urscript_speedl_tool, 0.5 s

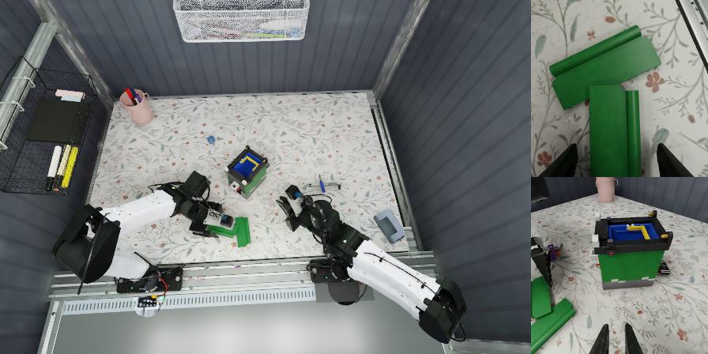R 52 830 345, -68 36 64, 69 0 72, 14. L -153 934 295, 49 86 -12, -29 3 -96, 65. Camera 965, 0 89 46, 100 0 0

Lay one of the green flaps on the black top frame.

speedl(in_tool([0.000, 0.000, 0.000, 0.00, 0.00, 0.00]), a=5) # right
rq_move(218) # right
speedl(in_tool([-0.007, 0.002, 0.019, 0.00, 0.00, 0.00]), a=5) # left
rq_move(75) # left
